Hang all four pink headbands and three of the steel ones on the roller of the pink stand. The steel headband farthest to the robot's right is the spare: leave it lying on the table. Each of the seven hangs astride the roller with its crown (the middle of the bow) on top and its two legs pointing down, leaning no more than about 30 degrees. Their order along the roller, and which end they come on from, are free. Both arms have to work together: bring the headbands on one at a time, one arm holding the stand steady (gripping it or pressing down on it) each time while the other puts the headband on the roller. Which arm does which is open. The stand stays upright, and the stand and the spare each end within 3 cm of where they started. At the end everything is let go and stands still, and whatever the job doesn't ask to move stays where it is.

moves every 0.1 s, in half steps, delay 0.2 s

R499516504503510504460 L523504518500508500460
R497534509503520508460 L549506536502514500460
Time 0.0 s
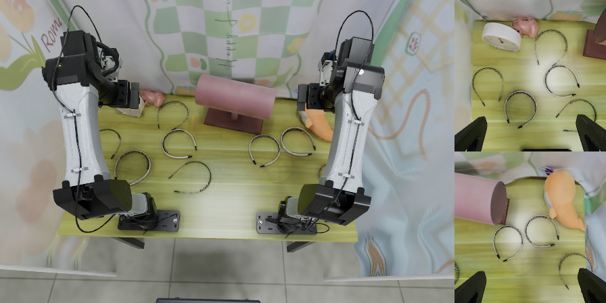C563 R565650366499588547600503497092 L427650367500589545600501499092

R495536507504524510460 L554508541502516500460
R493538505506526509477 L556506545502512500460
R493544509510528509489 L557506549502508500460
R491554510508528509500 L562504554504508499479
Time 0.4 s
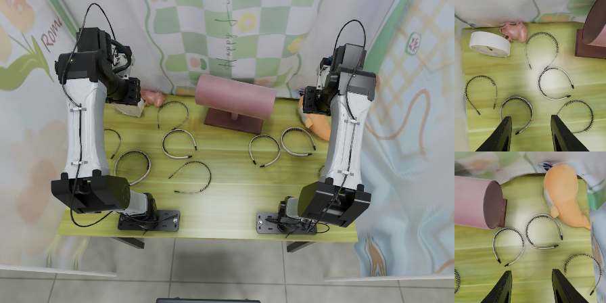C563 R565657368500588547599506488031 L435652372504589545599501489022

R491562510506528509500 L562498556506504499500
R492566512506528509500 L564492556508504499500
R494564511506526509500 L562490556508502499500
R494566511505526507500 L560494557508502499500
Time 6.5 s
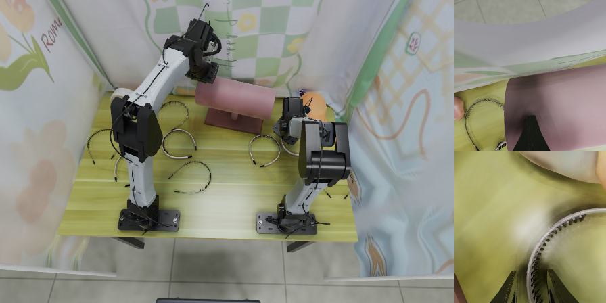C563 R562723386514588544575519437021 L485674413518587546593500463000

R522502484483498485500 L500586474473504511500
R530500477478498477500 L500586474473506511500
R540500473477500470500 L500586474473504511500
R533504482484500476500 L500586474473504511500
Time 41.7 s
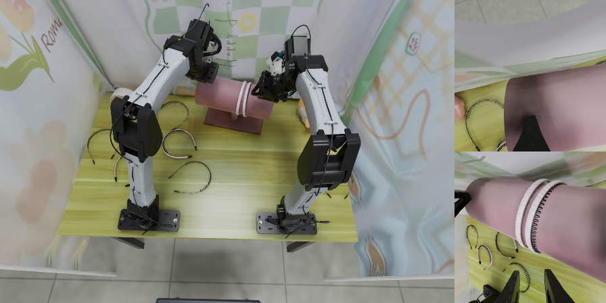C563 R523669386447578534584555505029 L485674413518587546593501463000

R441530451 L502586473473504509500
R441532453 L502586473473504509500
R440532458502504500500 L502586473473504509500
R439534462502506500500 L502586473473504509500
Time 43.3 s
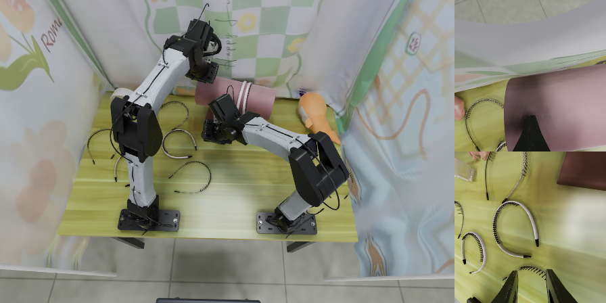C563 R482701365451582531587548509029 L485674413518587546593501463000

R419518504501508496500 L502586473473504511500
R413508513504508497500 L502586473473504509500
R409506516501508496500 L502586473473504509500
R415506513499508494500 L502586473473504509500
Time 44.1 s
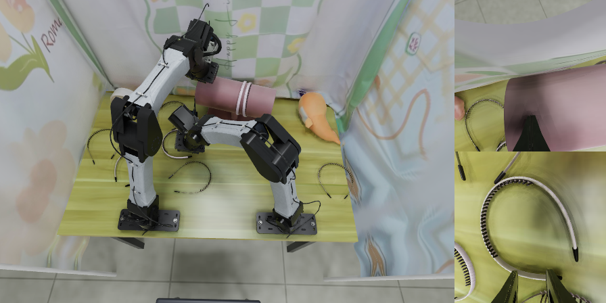C563 R460716365467591523594534502029 L485674413518587546593501463000

R444482518502506498500 L502586473473504509500
R448476519502506498500 L502586473473504511500
R445476520502504498500 L502586473473504509500
R450478515502504498500 L502586473473504509500
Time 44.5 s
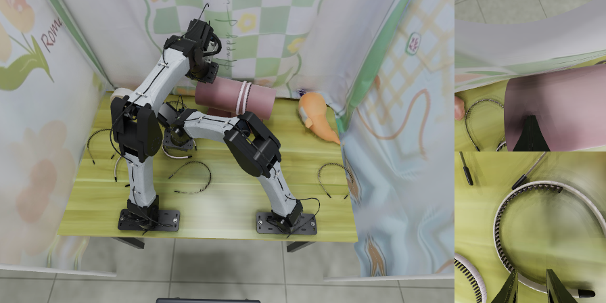C563 R452716368472594521596528499029 L485674413518587546593501463000

R455480510 L502586473473504511500
R461482509502504502500 L502586473473504509500
R465482506502502500500 L502586473473504509500
R463482508502502500500 L502586473473504509500
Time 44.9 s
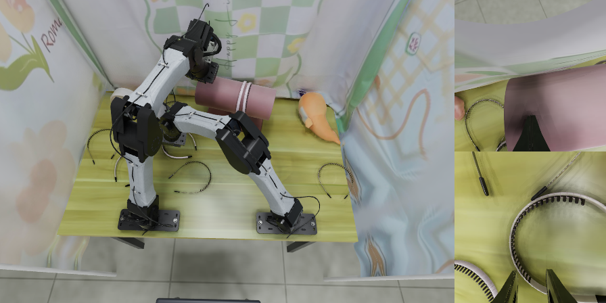C563 R448716370476595519597525497029 L485674413518587546593501463000

R463484506 L502586473473504509500
R466484504502502502500 L502586473473504509500
R474486500 L502586473473504509500
R476486500 L502586473473504509500
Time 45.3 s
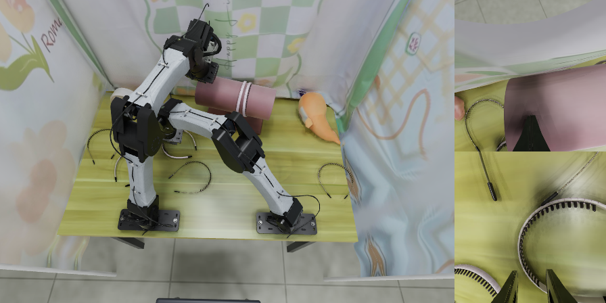C563 R446715371478596518597523497029 L485674413518587546593501463000

R479486497505502503500 L502586473473504509500
R481486497505502503500 L502586473473504509500
R481486497505502503500 L502586473473504511500
R481486497 L502586473473504509500
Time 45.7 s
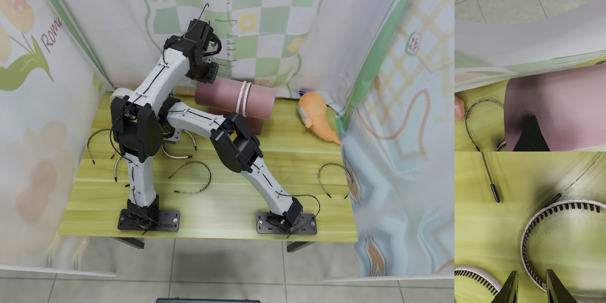C563 R445715372478596518597523496029 L485674413518587546593501463000

R485490496 L502586473473504509500
R492494499 L502586473473504509500
L502586473473504509500
L502586473473504509500
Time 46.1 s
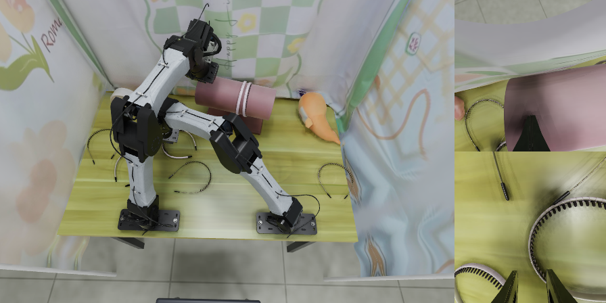C563 R443714371477595519597524496029 L485674413518587546593501463000

L502586473473504509500
L502586473473504509500
L502586473473504509500
R492516512497498496500 L500586474473504509500
R482530523495498493500 L502586473473504509500
R485544521495498493500 L502586473473504509500
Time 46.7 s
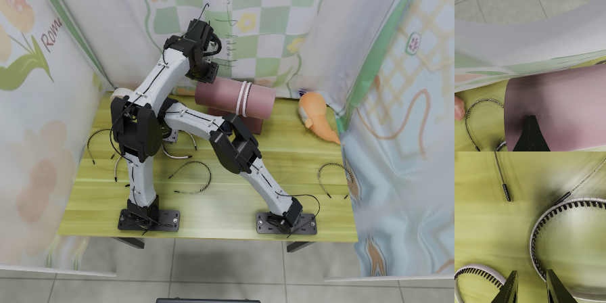C563 R442713371478596519597523496029 L485674413518587546593501463000

R494548511495500495500 L502586473473504509500
R503534504497498494500 L502586473473504509500
R501520506 L502586473473504509500
R501514508 L502586473473504509500
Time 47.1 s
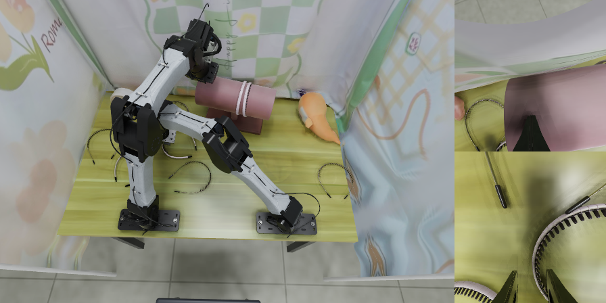C563 R440722373483597516598518495029 L485674413518587546593501463000

R501514508 L502586473473504509500
R503512508500500500485 L502586473473504509500
R505512505498500498485 L502586473473504509500
R521508505498500486492 L502586473473504509500
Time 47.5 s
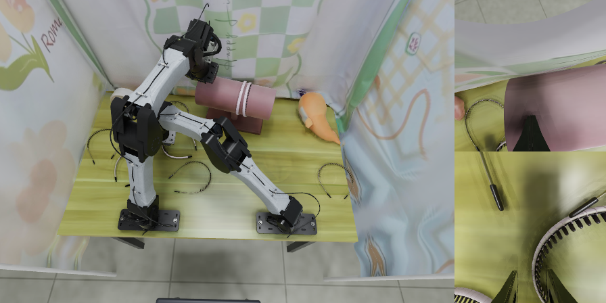C563 R440723373482597516598519495022 L485674413518587546593501463000

R535502504498498476500 L502586473473504511500
R540498507501498471500 L502586473473504509500
R543500513503498471500 L502586473473504509500
R529508513505498481500 L502586473473504509500
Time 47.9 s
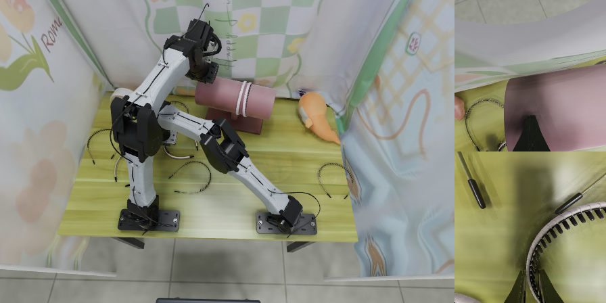C563 R444723372494599513600507494014 L485674413518587546593501463000

R513514514505498491500 L502586473473504509500
R508510509503496495500 L502586473473504511500
R505506507 L502586473473504509500
R507506505 L502586473473504509500
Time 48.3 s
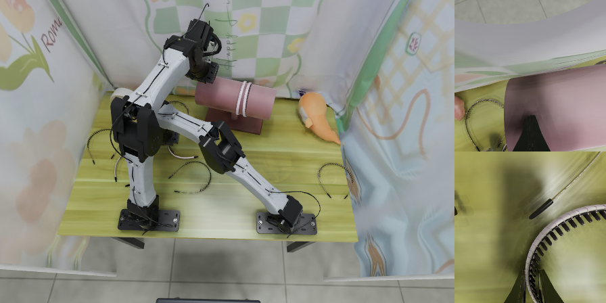C563 R447724373501599515600500494014 L485674413518587546593501463000

R505506503 L502586473473504509500
R505506503500498498486 L502586473473504509500
R505506503500498498486 L502586473473504509500
R505506503 L502586473473504509500
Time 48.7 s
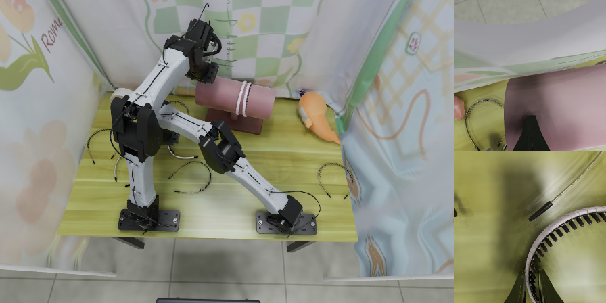C563 R447724373502599515600499494004 L485674413518587546593501463000

R505506503 L502586473473504509500
R504504501 L502586473473504509500
R502472500502500502498 L502586473473504509500
R502438500505500507498 L502586473473504511500
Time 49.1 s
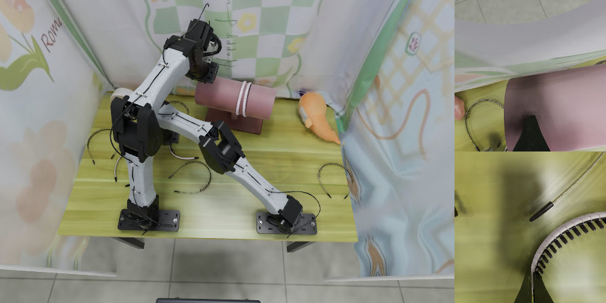C563 R447724373502599515600499495003 L485674413518587546593501463000

R522428486506496513498 L502586473473504509500
R546420470505492517498 L502586473473504509500
R563412455503490518498 L502586473473504509500
R566408456501488520498 L502586473473504509500
